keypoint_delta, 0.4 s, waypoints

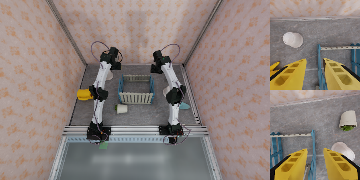R 176 768 625, -4 92 38, 100 7 -6, 40. L -167 750 656, 6 90 44, 100 -6 -3, 39. Camera 985, 0 87 50, 100 1 0

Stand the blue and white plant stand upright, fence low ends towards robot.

R486551520501514465510509466 L530552506493516469484510468
